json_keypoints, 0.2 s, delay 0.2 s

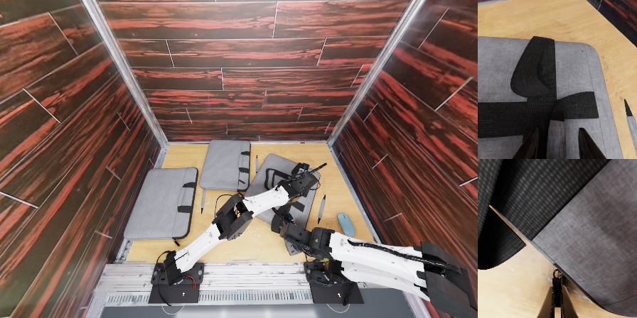R 107 -171 16, 24 7 -97, 29 -96 0, 8. L 365 -252 86, 61 -46 -65, -52 -84 11, 37. Camera -46 59 801, 63 0 -78, -1 -100 -1
{"right": {"points": [78.0, -179.7, 131.8, 102.9, -157.6, 15.7, 111.0, -184.5, 15.7]}, "left": {"points": [292.7, -197.2, 164.2, 350.4, -276.5, 89.4, 380.3, -228.3, 83.1]}}

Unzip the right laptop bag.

{"right": {"points": [81.4, -184.7, 130.6, 107.7, -160.8, 15.6, 116.3, -178.8, 15.5]}, "left": {"points": [291.1, -196.4, 139.9, 347.7, -273.5, 62.0, 377.3, -225.2, 56.5]}}
